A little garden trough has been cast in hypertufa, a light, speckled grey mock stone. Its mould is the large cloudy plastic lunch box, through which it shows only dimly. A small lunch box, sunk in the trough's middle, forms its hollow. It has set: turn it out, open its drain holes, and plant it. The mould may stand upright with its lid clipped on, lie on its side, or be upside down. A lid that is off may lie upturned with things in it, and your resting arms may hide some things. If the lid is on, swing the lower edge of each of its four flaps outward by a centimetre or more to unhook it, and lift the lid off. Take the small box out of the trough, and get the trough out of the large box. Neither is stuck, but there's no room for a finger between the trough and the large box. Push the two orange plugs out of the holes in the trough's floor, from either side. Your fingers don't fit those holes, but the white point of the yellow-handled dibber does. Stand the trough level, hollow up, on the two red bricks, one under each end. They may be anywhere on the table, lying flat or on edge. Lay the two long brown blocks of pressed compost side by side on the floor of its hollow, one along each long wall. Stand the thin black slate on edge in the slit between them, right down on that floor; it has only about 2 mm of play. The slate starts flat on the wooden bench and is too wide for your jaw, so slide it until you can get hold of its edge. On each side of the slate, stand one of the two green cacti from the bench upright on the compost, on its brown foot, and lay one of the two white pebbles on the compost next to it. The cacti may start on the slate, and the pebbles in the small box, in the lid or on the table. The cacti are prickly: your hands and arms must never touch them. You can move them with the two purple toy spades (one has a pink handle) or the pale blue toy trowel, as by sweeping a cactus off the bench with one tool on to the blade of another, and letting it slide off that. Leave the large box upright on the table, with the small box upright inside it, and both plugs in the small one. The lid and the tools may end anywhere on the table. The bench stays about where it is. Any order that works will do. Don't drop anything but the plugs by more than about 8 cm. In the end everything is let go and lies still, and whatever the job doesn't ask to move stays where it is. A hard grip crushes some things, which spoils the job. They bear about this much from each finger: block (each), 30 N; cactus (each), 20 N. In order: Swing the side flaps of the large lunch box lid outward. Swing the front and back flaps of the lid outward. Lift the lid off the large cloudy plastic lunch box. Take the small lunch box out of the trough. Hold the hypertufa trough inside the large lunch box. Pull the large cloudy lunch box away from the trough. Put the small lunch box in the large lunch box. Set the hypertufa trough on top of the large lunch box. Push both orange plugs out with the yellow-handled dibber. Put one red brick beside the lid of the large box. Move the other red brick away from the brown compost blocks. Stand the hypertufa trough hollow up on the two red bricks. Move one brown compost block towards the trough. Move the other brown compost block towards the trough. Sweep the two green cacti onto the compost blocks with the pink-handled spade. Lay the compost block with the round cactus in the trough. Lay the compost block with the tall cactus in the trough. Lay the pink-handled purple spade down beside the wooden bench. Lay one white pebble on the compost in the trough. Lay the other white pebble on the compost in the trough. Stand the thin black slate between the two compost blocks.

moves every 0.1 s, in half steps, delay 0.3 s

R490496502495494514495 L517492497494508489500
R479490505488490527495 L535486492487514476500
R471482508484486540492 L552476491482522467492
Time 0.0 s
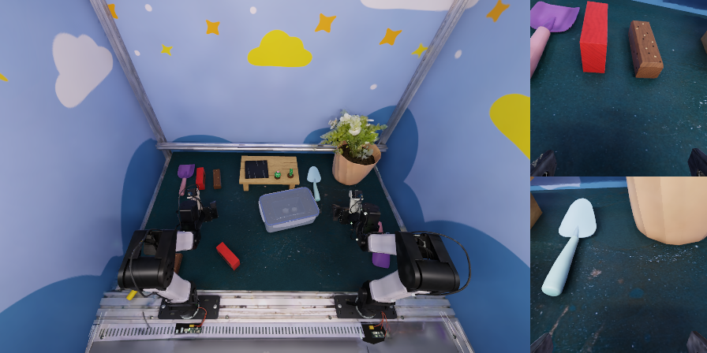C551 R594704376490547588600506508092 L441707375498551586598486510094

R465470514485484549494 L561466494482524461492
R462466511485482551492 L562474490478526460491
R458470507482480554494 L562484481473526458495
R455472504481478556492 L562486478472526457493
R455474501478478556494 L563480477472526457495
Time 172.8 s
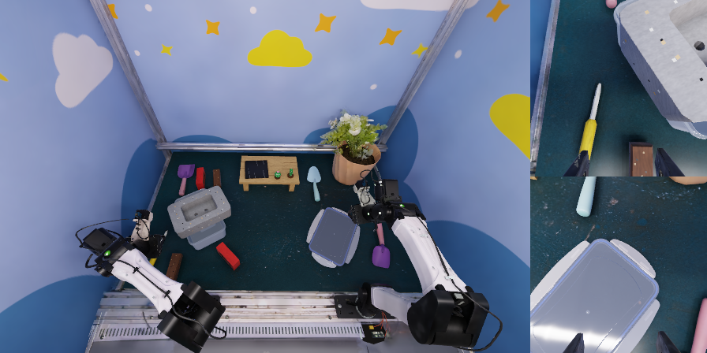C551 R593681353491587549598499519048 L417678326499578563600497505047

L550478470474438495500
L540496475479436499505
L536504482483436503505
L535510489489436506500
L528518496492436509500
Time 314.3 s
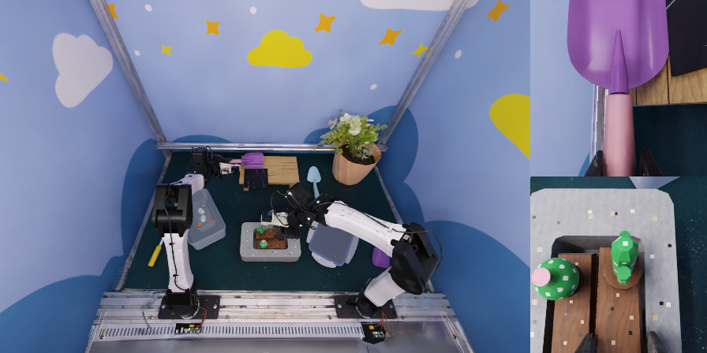C551 R516689335444583498497500600034 L468691426558538572501588452024

L502462513
L500462514
L500466511
L500470508
L499472507
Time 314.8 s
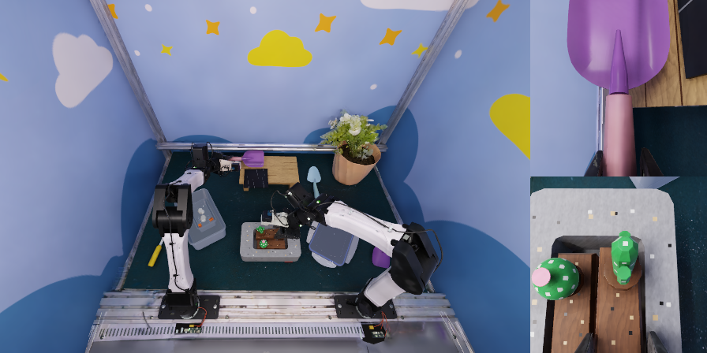C551 R516689335444583498497500600034 L468687428558541570500586450024

L499472507
L499468510
L499464510
L499470510
L499478507
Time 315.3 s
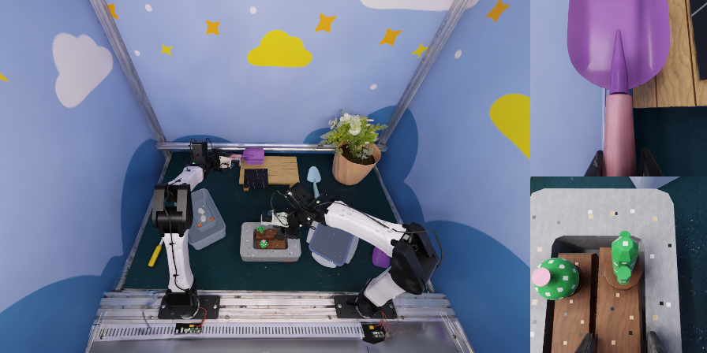C551 R516689335444583498497500600034 L468684429558542570500586448024

L500482506
L500484506
L499482507
L499482507
L500482506
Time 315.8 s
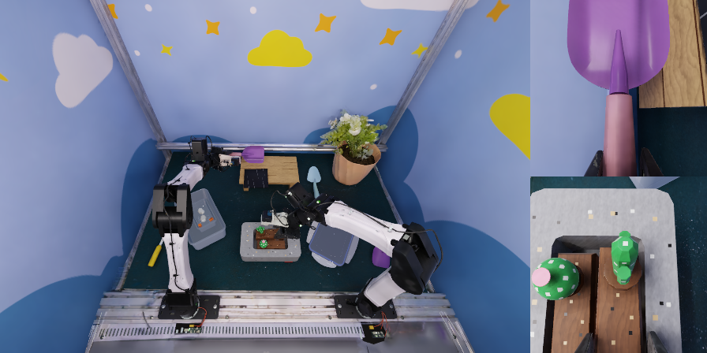C551 R516689335444583498497500600034 L468683429558542569500585448024

L499488504
L500490503
L501490501
L501492501
L500494500
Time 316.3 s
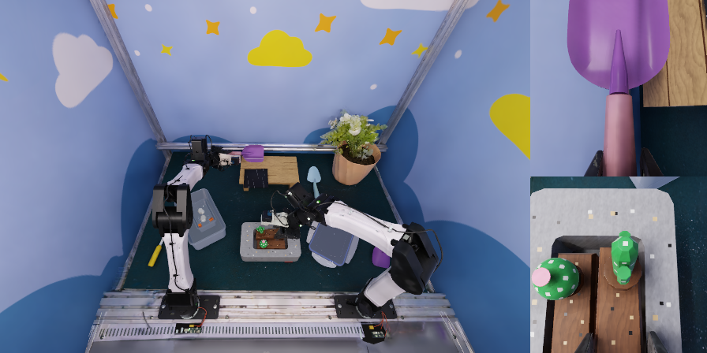C551 R516689335444583498497500600034 L468681430558542570500586449024

L500494500
L500494500
L500494500
L500494500
L500494500
L500494500
L500496500
L500496500
L500496500
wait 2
R500500500500500500514
R500500500500500500513
R500500500500502500508
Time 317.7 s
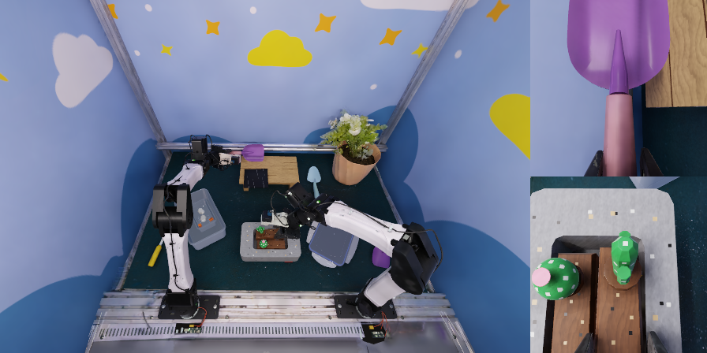C551 R516689335444583498497500600034 L468681430557541571500586450024

hold
hold
hold
R514474502
R530446503
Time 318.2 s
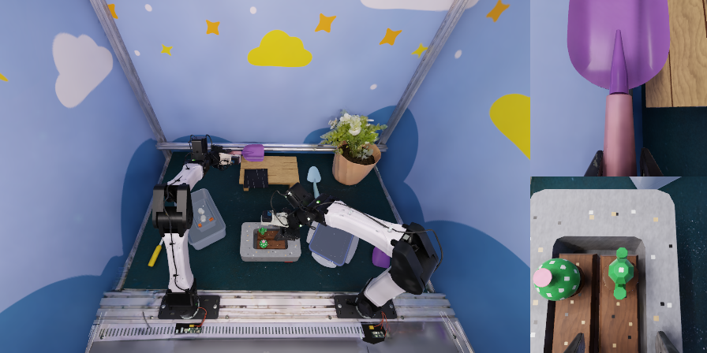C551 R516689335444583498497501600047 L468681430557541571500586450024

R555436508503508500500
R574424515506516503500
R565438512504516504500
R571458509501516501500
R578480507499518499500
R587488507497520497500
R591486506497522497500
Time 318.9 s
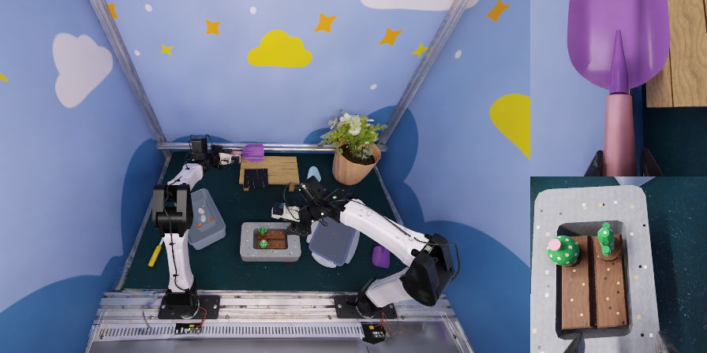C551 R526679337443582504506499600047 L468681430557541571500586450024

R591480506499520499500
R586484504499520499500
R588486503499520499500
R588486500497518500500
R585486500497518500500
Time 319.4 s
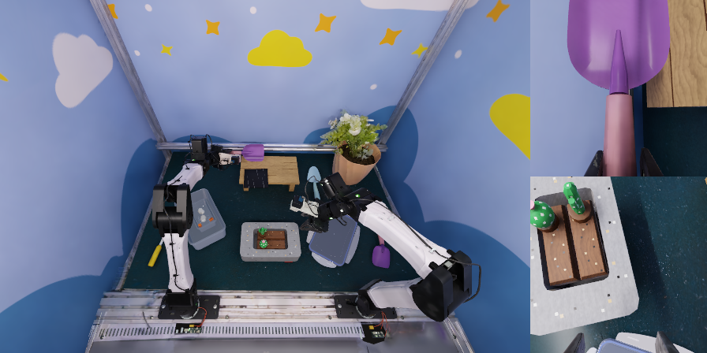C551 R543676341445582514523499597047 L468681430557541571500586450024

R585486500497518500500
R582486497497516500500
R578486496499516501500
R552488494500508500500
R541486492500506500500
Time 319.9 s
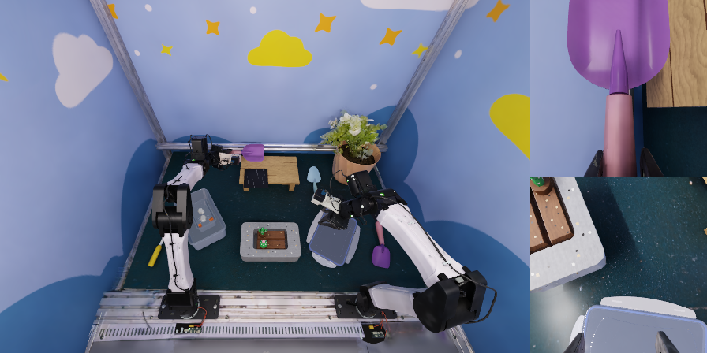C551 R561674345448582523539499592047 L468680430557541571500586450024

R537486493500504500500
R538484497501506501500
R534482499501506501500
R527480498501504501500
R521478498504504501500
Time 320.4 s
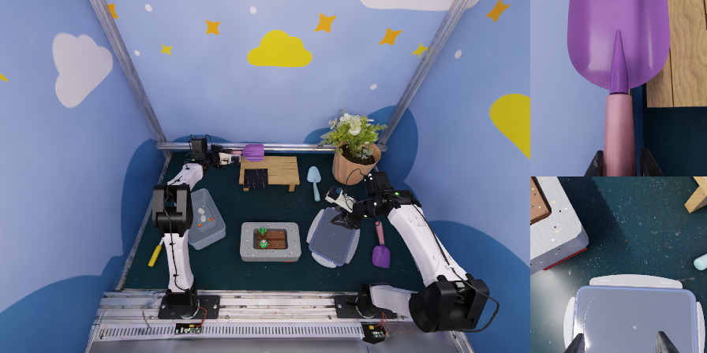C551 R571674345450583526547500588047 L468680430557541571500586450024

R520478499
R520480499504504501500
R521478501
R518478501
R511478500
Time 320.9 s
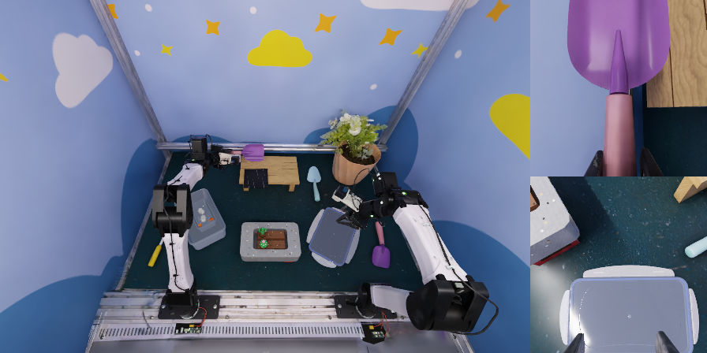C551 R576673345451583528551501586047 L468680430557541571500586450024

R506482497
R503484497
R503484497
R503488500
R501494499
